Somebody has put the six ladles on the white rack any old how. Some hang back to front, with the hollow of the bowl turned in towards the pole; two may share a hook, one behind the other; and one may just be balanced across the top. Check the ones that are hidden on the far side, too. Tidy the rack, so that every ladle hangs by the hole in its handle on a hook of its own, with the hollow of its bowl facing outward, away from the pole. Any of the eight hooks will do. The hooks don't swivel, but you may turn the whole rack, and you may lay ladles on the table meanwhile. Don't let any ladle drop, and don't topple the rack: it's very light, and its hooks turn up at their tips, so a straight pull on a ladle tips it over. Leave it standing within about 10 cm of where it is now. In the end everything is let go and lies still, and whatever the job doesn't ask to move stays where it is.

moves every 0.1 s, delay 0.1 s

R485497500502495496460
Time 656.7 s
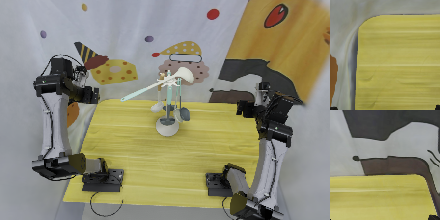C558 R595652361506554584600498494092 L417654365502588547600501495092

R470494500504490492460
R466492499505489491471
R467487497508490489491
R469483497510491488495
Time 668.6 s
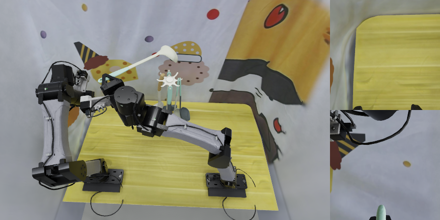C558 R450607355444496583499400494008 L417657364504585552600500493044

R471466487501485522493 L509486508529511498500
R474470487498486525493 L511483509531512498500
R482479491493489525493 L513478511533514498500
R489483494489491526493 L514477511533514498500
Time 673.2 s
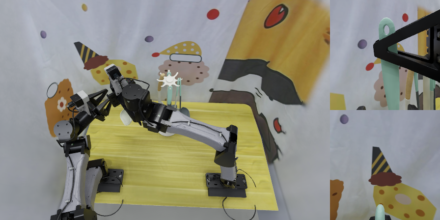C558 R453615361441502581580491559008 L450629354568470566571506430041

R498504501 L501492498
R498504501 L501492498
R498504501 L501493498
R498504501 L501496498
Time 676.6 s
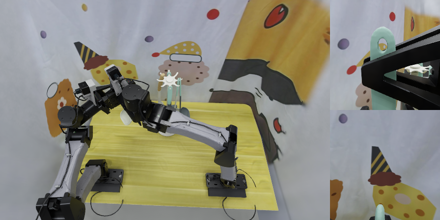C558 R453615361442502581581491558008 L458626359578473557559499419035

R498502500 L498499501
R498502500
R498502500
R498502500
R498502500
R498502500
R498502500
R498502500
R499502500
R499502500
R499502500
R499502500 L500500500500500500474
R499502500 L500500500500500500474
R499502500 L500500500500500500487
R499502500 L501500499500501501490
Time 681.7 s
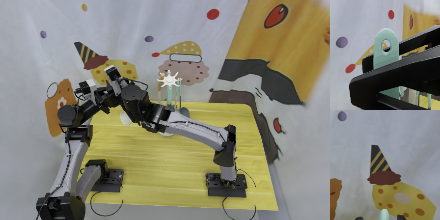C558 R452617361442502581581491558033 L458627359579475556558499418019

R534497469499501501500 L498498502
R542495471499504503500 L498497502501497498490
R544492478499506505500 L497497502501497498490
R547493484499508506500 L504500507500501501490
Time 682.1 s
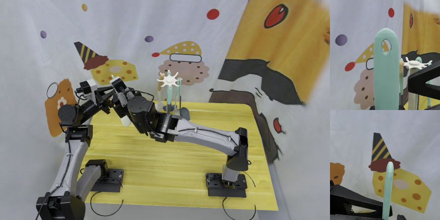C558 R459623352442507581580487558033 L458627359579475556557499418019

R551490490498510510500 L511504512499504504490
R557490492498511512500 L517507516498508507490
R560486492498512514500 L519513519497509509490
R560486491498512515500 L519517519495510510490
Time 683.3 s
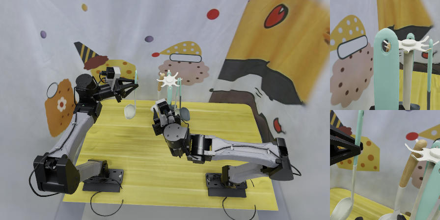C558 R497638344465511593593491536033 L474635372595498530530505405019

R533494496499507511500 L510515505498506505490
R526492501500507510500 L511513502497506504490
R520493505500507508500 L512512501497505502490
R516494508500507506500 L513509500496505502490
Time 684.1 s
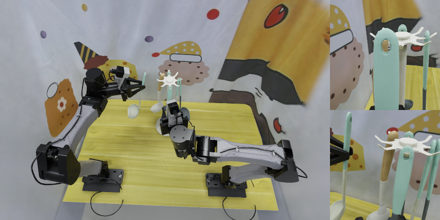C558 R504640346473511596596494527033 L481639372598503520519505402019

R510492507500505506500 L508506501498503501490
R510490504500504506500 L505505501
R510488502501503507500 L503505501
R510487501501503506500 L502505501
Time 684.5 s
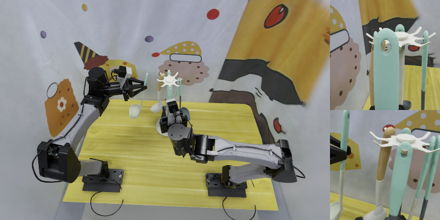C558 R504642348476511596597494525033 L483639372598503517517505402019

R510487501501503506500 L502506501
R510487501501503506500 L502506501
R510487501501503506500 L502506501
R510487501501503506500 L502506501497501501490
R509488501501502506500 L502506501
R508488500501502506500 L502505501
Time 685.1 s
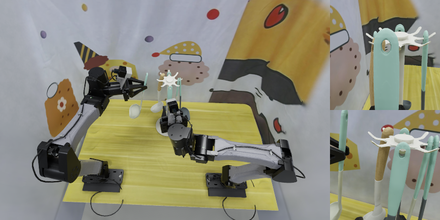C558 R505642348477511597597494524033 L483639372598504517517505402019

R507489500501501506500 L502504501
R506489499500501505500 L502504500
R505490499500500505500 L501503500
R505490499500500505500 L501503500
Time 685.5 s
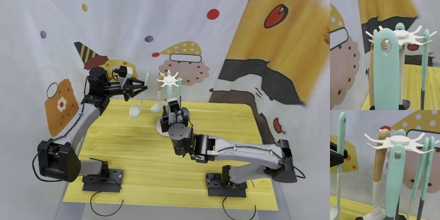C558 R506641348478510597597495522033 L483640372599504517517504401019

R505491499500500504500 L501503500
R505491499501500503500 L501502500
R505491499501500503500 L500502501
R505491499501500503500 L500502501
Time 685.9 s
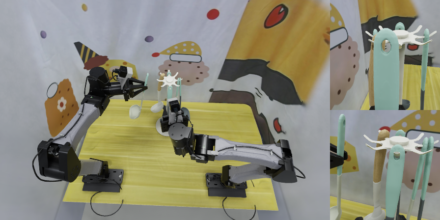C558 R506641348478510597597496522033 L483640372599504517516503401019

R505491499501500503500 L500502501
R505491499501500503500 L500502501
R504491499501500503500 L500503501
R504491499501500503500 L500502500
R504492499500500503500
R504491499500500503500
R504491499501499503500
R504492499
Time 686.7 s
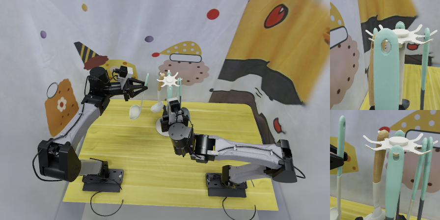C558 R506640348479510597598496522033 L483640372599505516516503401019

R504493499
R504493499
R504493499
R504493499
R503495499
R502497499
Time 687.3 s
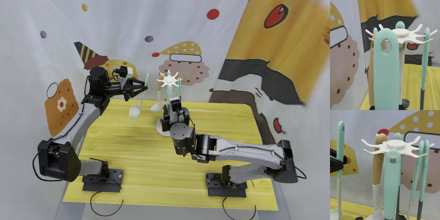C558 R507639348478509597598498522033 L483640372599505516516503401019

R501498499
R501498499
R501498499 L505502498499501500490
R501498499 L508504496499503500490
R501498499 L509504496
R501498500 L508505498499502500490
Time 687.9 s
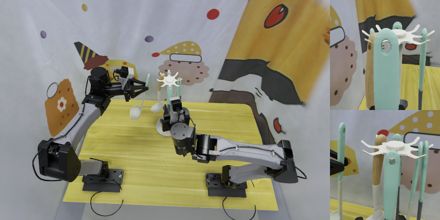C558 R507639348478509597598499522033 L485640371599505515514503401019

L508506499498502500490
L508506500
R499502500 L509506501498502500490
R499502500 L509505502498502500490
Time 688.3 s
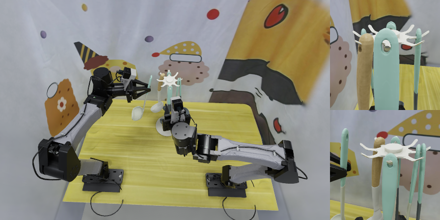C558 R507638348478509597598499522033 L487641370599505511511502401019

R499502500 L507505503
R499502499 L505502503
R499502499 L502499503
R499502499 L501499503
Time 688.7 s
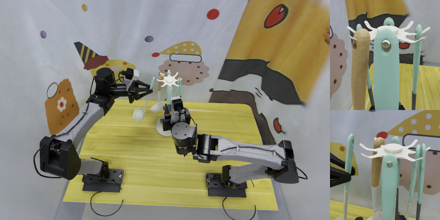C558 R507638348478509597598499522033 L489642369599506509509500400019

R498503499 L501499504
R498503499 L501498503
R498503499 L501499503
R498503499 L501499503
R498503499 L501498503
R498503499 L501499503
R498503500 L501498503
R499503500 L501499503
R499502500 L501498503
L501499503
L501499503
L501499503
L501499503
L501499503
L501499503
L501498503
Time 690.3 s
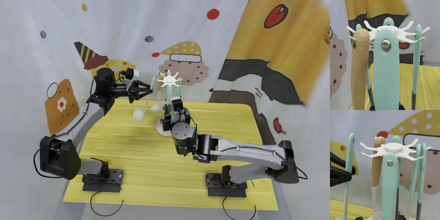C558 R507638348478509597598499522033 L489642369599506509509500400019

L500498503
L500498502
L500498502
L500498502
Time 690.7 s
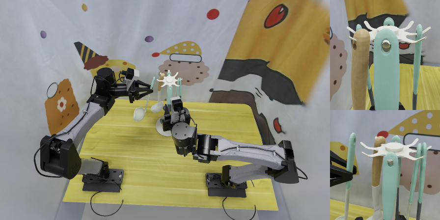C558 R507638348478509597597499522033 L489642370599506509509501400019

L500498502
L500498502
L501498502
L503498502500501500490
L505499502
L507499502500502500490
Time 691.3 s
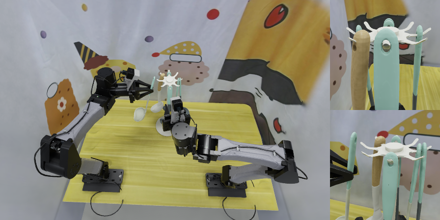C558 R507638348478509597597499522033 L490642370600505508508500400019

L507501501499502500490
L507501501499502500490
L507502501499502500490
L506503500
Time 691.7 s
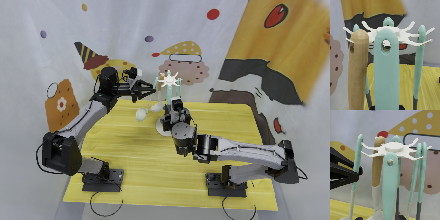C558 R507638348478509597597499522033 L493643370600506506506499400019

L506503500499502501490
L505503500
L503503501
L501503501
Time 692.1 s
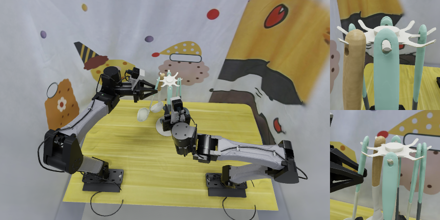C558 R507638348478509597597499522033 L495644370600506503504498400019

L500503501
L500502501
L500502500
hold
hold
hold
L499502500
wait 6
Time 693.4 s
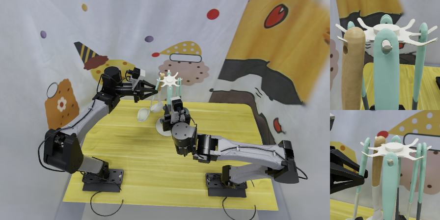C558 R507638348478509597597499522033 L495644370600506503503498400019

hold
hold
hold
hold
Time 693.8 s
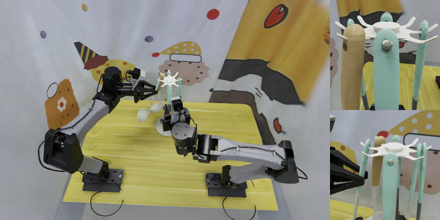C558 R507638348478509597597499522033 L495645370600507503503497400019

R501501502500501500500 L500499500500500500514
R501502504499502500500 L500499500500500500512
R501502504 L490499499500497499509
R500502502 L482500499501495499500
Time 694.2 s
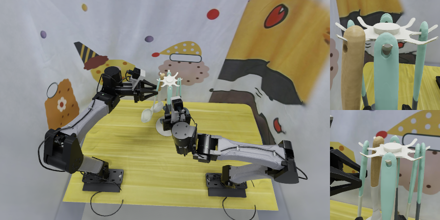C558 R508638349479509597598499521033 L495644370600507503503498400030

R499502501 L477501498501493499500
R498502500 L481501496501494500500
R498502500 L484502495501495500500
R498502500 L486504495500496500500
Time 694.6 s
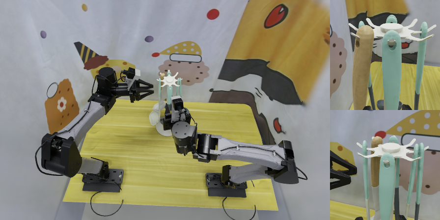C558 R508638349479509597598499521033 L490643370599506509509500400030

R498502500 L485507496498495500500
R498502500 L485508496498496500500
R498502500 L487508496498496500500
L487508496498496500500
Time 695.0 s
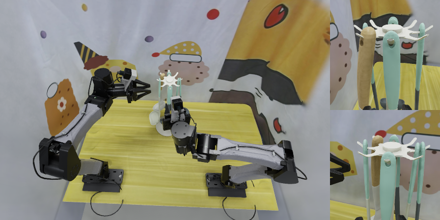C558 R507639349479509597598499521033 L486642370599506513513501401030

L487508496498496500500
L489507496498497500500
L492508496
L495508496
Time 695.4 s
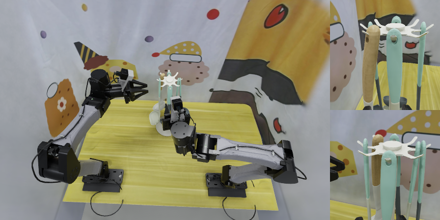C558 R507639349479509597598499521033 L484642370599505516516502401030

L496509496
R500498500 L496509496
R500497500 L496509496
R500497500 L496508496
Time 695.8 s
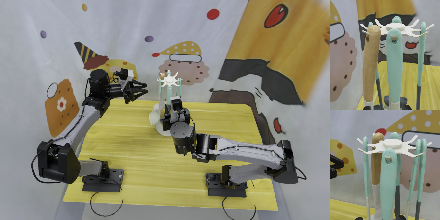C558 R507640349479510597598498521033 L484642370599505516516502401030

R500497500 L496508496
R500497500 L496508496
R500497500 L496508496
R500497500 L496508496
R500497500 L497507497
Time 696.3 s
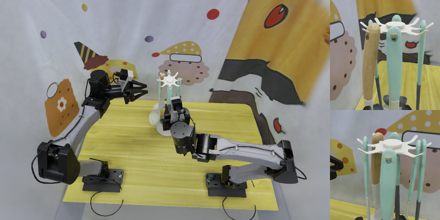C558 R507640349479510597598498521033 L483643370599505516516501401030

R500497500 L498504498
R500497500 L499502499
hold
hold
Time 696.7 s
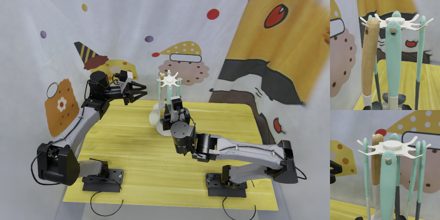C558 R507639349479510597598499521033 L483644370598506517517500401030

hold
hold
hold
hold
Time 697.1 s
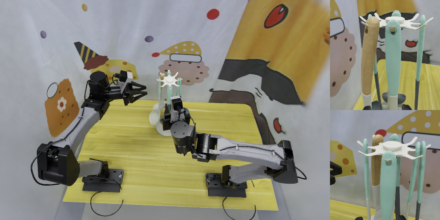C558 R507639349479510597598499521033 L482644370598506517517500401030

R499498510500503500500
R498497519500506499500
R498497522500507499500
R498499520500506499500
R499499515500505499500
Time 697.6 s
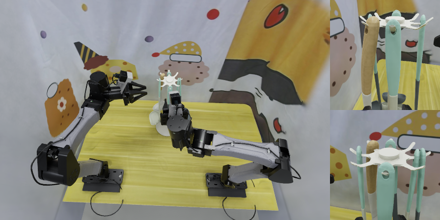C558 R507638355485510598599498515033 L482644370598506517517500401030

R499499514500504500500
R499499511500503500500
R500500509500503500500
R499500509
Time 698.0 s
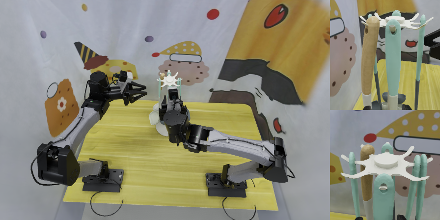C558 R507638359490510599599498510033 L482644370598506517517500401030

R499499509500503500500
R499500510500503499500
R499500508
R500501505
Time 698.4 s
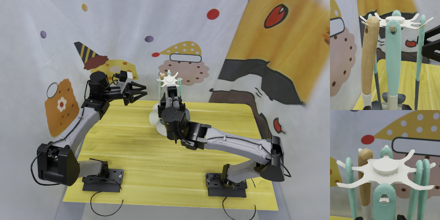C558 R506638362492510599600498508033 L482644370598506517517500401030

R501501502
hold
hold
R500500501500500500475
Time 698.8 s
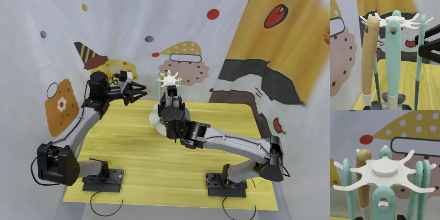C558 R506638362493510599600497507033 L482644370598506517517500401030

R500500501500500500475
R500500501500500500488
R500500500500500500489
R500500500501500500490
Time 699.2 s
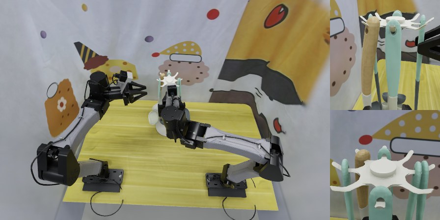C558 R507638362493510599600497507020 L482644370598506517517500401030

R500500500501500500490
R501499497
R501498494501499501490
R501496490501497501490
R502495488501497502490
R503493485501496503490
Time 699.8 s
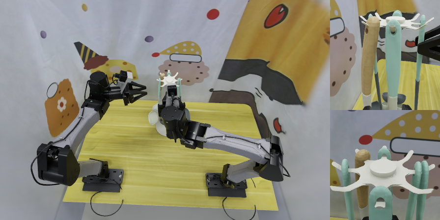C558 R507638362493510599600497507020 L482644370598506517517500401030

R504492484501495503490
R504493485501496503490
R505495486501496502490
R504498487501497501490
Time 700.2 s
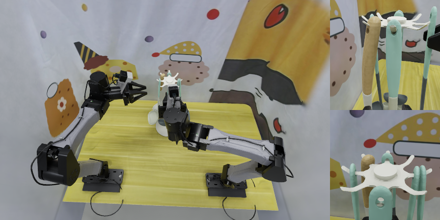C558 R506635359490509599599500510020 L482644370598506517517500401030

R505498487501496501490
R505498488501497501490
R505499491
R504500493
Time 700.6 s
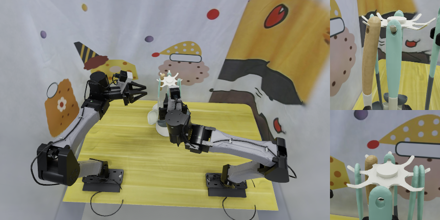C558 R506633357487508599599502513020 L482644370598506517517500401030

R504502495
R504502495
R504502495
R504502495
R504502495
R504502495
R503500496
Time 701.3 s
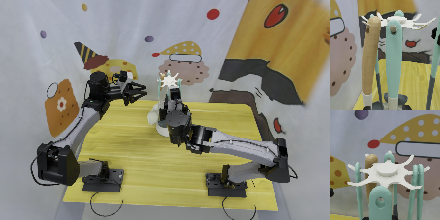C558 R507634356487508599599501513020 L482644370598506517517500401030

R502497497
R501497498
hold
hold
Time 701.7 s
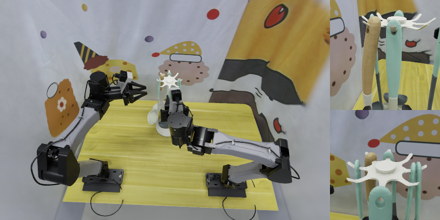C558 R507634355486508599599501514020 L482644370598506517517500401030

hold
hold
R501498492500498502490 L504497486499500497510
R503496485500496502490 L507495471498500495510
R504495479500495502490 L510492461499500493506
